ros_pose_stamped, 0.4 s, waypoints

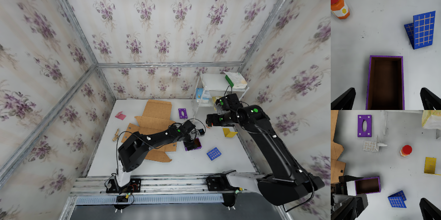R 285 -246 269, 46 1 -89, 0 -100 -1, 93. L 242 -146 89, 9 -62 -78, -99 -16 2, 93. Camera -56 59 788, 64 -1 -77, -2 -100 1
right_pose: {position: {x: 0.2847, y: -0.2459, z: 0.2691}, orientation: {x: -0.972, y: 0.000, z: -0.237, w: 0.003}}
right_gripper: {position: 0.0934}
left_pose: {position: {x: 0.2421, y: -0.1458, z: 0.0893}, orientation: {x: 0.720, y: -0.608, z: 0.249, w: 0.224}}
left_gripper: {position: 0.0934}

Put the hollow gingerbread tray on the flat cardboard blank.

right_pose: {position: {x: 0.2848, y: -0.2460, z: 0.2686}, orientation: {x: -0.971, y: -0.001, z: -0.239, w: 0.002}}
left_pose: {position: {x: 0.2428, y: -0.1514, z: 0.0899}, orientation: {x: 0.712, y: -0.612, z: 0.257, w: 0.229}}
